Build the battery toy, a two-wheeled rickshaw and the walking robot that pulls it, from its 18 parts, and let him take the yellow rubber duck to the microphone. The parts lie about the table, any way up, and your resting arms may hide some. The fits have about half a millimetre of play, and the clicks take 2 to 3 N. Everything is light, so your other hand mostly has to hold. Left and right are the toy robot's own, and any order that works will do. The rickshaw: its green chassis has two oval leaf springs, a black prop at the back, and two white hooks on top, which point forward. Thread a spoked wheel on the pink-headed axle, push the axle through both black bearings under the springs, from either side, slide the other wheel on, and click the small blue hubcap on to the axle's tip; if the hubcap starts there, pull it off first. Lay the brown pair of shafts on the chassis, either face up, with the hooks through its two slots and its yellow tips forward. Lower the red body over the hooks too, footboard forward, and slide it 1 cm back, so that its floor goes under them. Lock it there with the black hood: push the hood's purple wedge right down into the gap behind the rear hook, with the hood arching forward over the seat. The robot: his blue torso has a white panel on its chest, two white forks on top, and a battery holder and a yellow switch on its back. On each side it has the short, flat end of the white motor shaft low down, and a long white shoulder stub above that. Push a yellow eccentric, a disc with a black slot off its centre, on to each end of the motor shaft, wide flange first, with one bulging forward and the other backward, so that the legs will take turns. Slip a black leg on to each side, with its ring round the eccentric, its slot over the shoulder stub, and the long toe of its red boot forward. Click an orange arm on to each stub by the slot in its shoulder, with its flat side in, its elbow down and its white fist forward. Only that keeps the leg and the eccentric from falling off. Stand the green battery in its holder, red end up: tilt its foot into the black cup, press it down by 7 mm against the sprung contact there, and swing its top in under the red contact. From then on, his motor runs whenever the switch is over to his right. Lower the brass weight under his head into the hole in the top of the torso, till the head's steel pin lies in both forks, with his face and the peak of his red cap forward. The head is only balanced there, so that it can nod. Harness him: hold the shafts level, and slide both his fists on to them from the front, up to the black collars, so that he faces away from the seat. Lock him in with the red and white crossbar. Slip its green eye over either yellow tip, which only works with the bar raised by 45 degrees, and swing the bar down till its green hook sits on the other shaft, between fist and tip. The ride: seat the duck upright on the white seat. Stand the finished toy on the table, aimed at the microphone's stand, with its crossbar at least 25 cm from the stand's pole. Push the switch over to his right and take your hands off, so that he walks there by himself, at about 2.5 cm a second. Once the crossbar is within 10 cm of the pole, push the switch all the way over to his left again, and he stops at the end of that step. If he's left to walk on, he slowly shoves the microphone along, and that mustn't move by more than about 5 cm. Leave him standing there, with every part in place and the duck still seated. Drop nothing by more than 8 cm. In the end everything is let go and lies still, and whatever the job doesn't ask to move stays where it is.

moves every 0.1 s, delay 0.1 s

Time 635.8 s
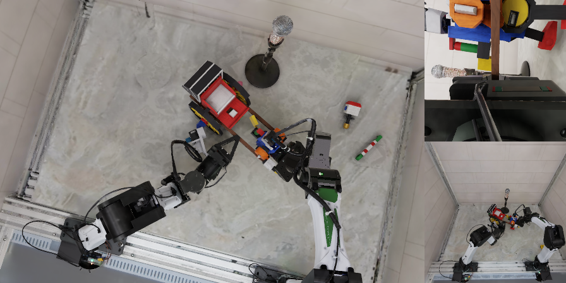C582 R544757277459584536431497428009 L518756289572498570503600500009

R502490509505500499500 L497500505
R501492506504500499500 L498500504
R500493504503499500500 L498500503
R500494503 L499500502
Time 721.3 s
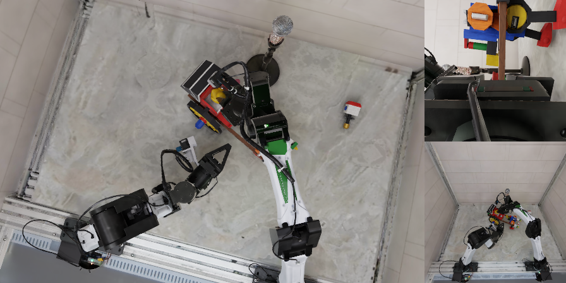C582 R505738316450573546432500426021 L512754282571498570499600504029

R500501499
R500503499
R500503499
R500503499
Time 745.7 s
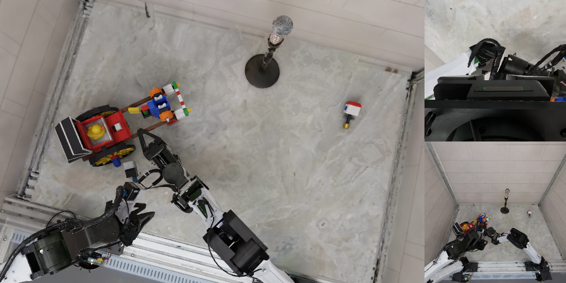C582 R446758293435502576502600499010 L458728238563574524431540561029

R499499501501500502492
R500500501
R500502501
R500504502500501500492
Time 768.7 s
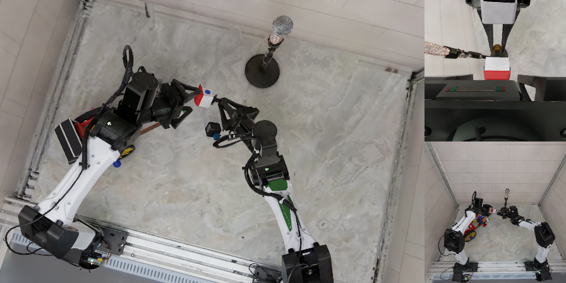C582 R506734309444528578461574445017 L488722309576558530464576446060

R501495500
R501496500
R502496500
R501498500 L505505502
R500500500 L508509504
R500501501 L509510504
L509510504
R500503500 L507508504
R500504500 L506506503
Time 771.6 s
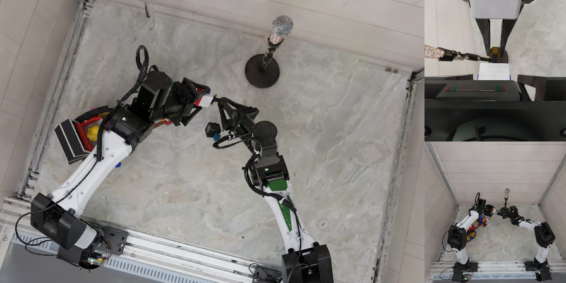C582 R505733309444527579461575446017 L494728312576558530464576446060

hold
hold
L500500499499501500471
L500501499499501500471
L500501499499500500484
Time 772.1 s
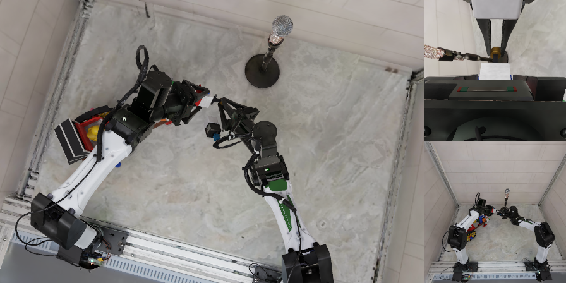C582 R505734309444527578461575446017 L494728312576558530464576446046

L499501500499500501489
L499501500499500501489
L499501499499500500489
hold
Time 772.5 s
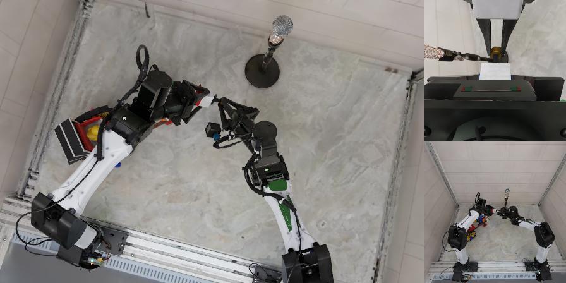C582 R506734309444527579460574446017 L494728312576558530463576446043

hold
hold
hold
hold
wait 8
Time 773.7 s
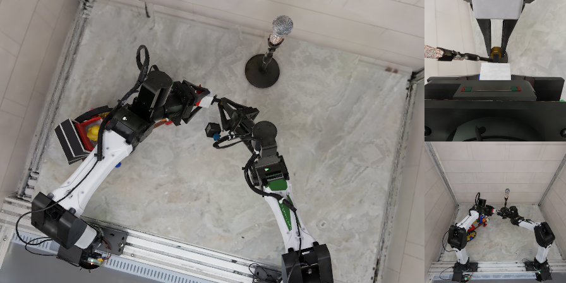C582 R506734309444527578460574446017 L494729312576558530463576446043

hold
R500499500499500500514
hold
R500499500499500500496
R500499500499500500488 L500498499
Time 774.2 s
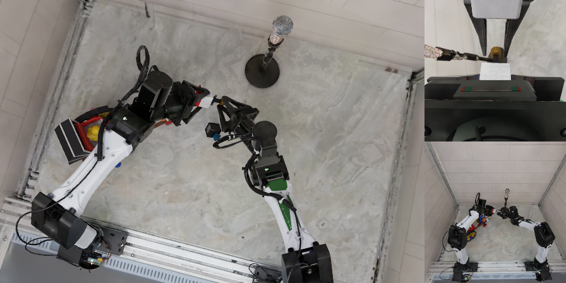C582 R506734309444527578460574446027 L494729312576558530464575445043

R500499500499500500494 L500497500
R500498501 L500498499
R500498501 L500498499
R500498501 L500498499
R500498501500500500512 L500498499
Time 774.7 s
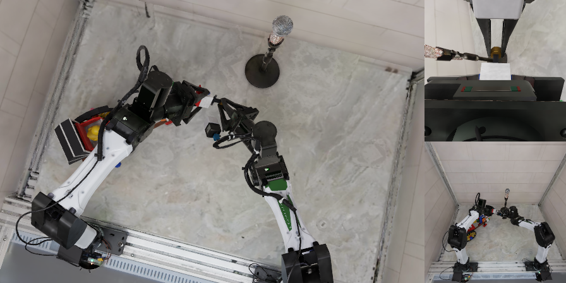C582 R505734309444528578461574446018 L494729312576558530464575445043

R500498501500500500512 L500498499
R500497501500500500507 L500497500
R500497501 L500497501
R500497501 L501497501
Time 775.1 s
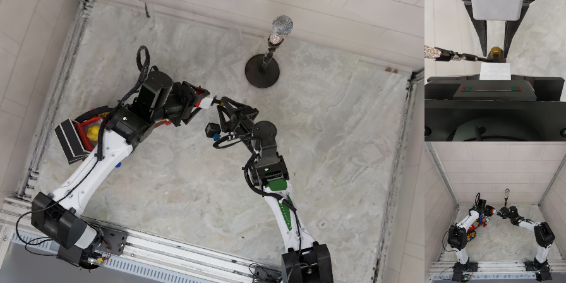C582 R505735309444528578461574445029 L494729312576559529463575444043

R500496502 L501496501
R505494496 L501496501
R509492489502501500500 L501496501
R514489481 L501496501
R518484473 L500496502
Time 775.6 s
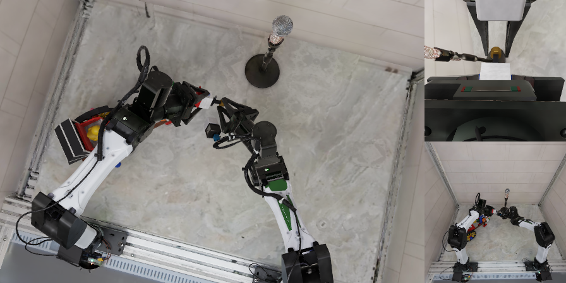C582 R506736307444530578461573444029 L494730311576559528463574444043

R519477475504500501500 L495493504509505505490
R516477478504499501500 L490490504516511510490
R508483485503498501500 L483487505522517515490
R503489489 L477485506527521519490
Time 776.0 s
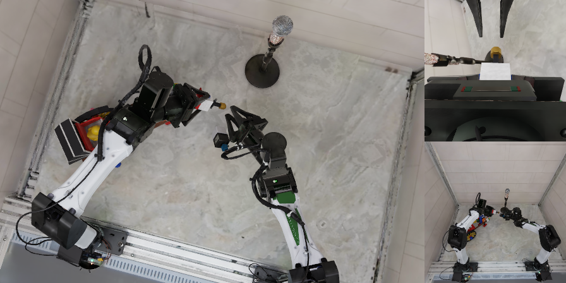C582 R511733302446528579460574446029 L494729310575561526456575451043

R500493492 L472486506529523521490
R501493492 L471489504529525523490
R501493493 L471488502528527524490
R501493493 L471486502528529524490
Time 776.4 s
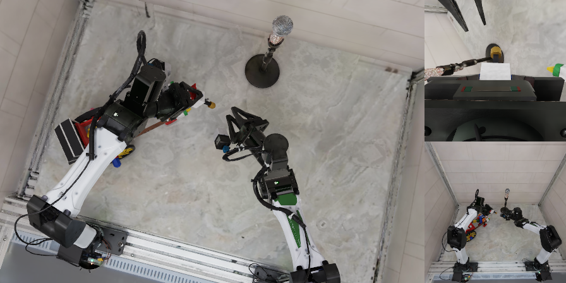C582 R512732301445528579461574446029 L488726311570567525435574482043

R501492493 L471487502527530524490
R501492493 L470493502526531524490
R501492493 L470498501524532525490
R501492493 L470500501523533525490
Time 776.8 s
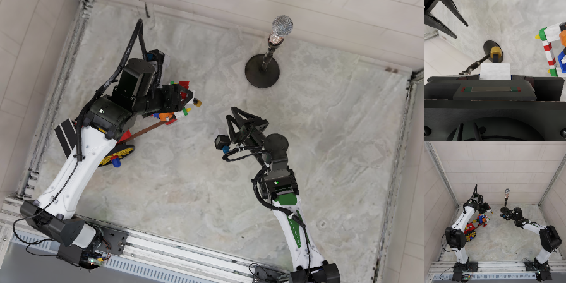C582 R512732301445528579461574446029 L481720312564573525423560521043

R501492493 L471502502521534525490
R501492494 L471505503520534525490
R501493497 L471507502518535525490
R500497499 L471508501517535525490
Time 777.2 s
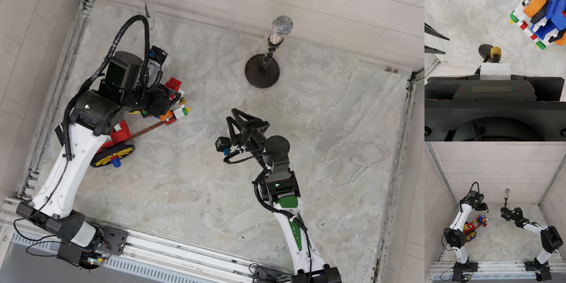C582 R512731300444527578461575446029 L474716312556579524426536556043

L472506500515535523490
L473507499514534522490
L477513499510529519490
L480520499507524516490
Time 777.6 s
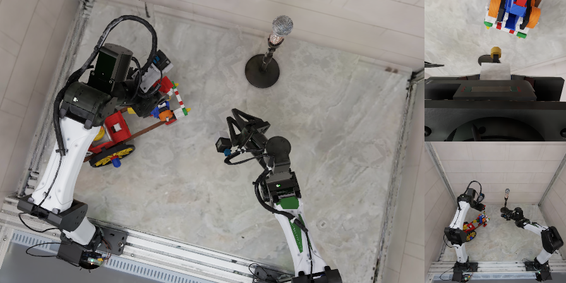C582 R512730299444527578461575446029 L467713313549584522444511582043

L486527499503516512490
L490531502501510508490
L493526502500505506490
L495513505502502503490
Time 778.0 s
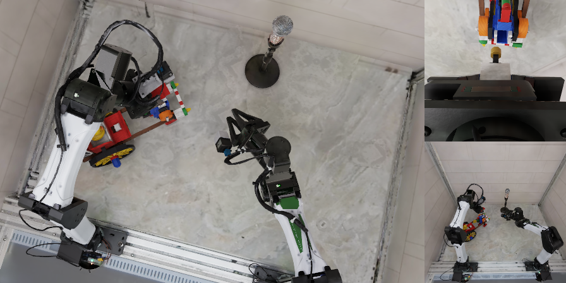C582 R512730299444527578461575446029 L464720311544589516457505590043

L496500507504501501490
L496498506504501501490
L495498504
L495499503
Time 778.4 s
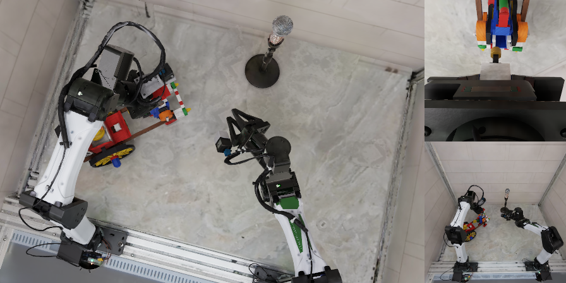C582 R512730299444527578461575446029 L464722312543589516459504591043

L495499503
L495499503
L495499503
L495499503
L495499503
L495499503
L496499502
L496499502
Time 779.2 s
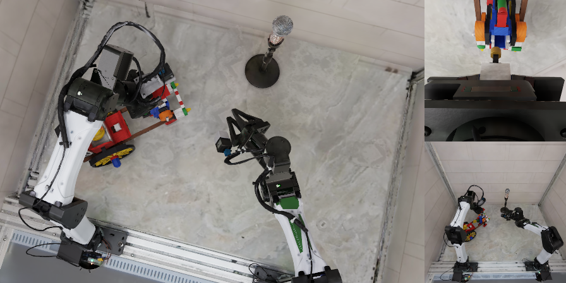C582 R512730299444527578461575446029 L464722312543589516459503591043

L496499502
L496499502
L497499501
L497499501
L497499501
L497499501
L497499501
L497499501
L498499500
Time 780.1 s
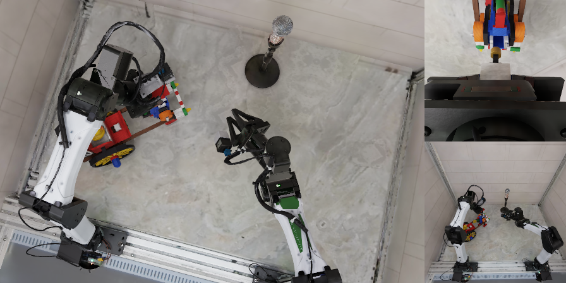C582 R512730299444527578461575446029 L463722312543589517459502591043

hold
hold
L498502500
L498506500
L498508501500499500490
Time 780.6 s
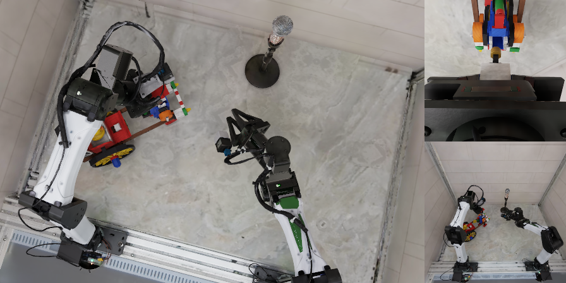C582 R512730299444527578461575446029 L463722312542589517459502591043

L499508502
L500505503
L500504502
L499504502
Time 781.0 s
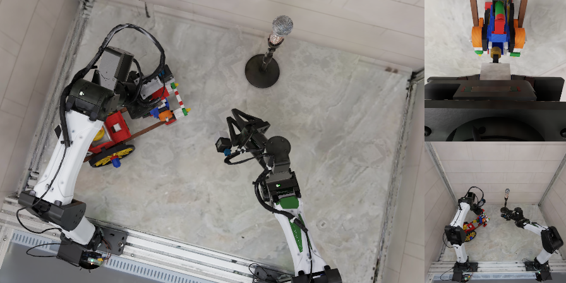C582 R512730299444527578461575446029 L463726312542589516459503591043

L499504501501499499490
L499502501
hold
L500498501
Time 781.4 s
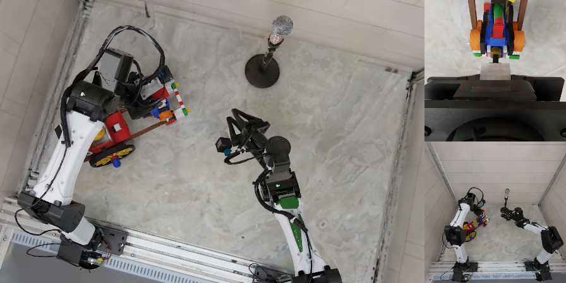C582 R512730299444527578461575446029 L462727312542589517458502591043

hold
hold
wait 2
L500501499
L499503499
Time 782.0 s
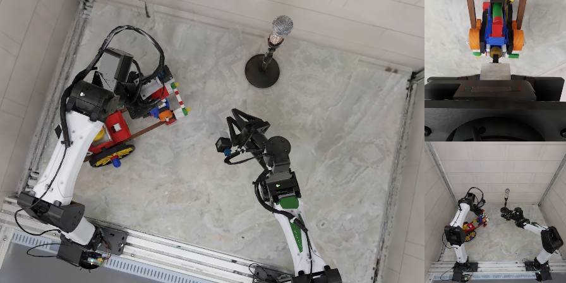C582 R512730299444527578461575446029 L462727313542589518458502591043

L500507500
L500508501
L501508501
L501507501
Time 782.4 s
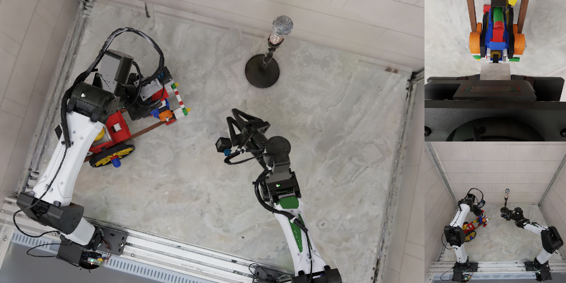C582 R512730299444527578461575446029 L462729312542589517458502591043

L501506501
L502506502
L502505502
L502503502
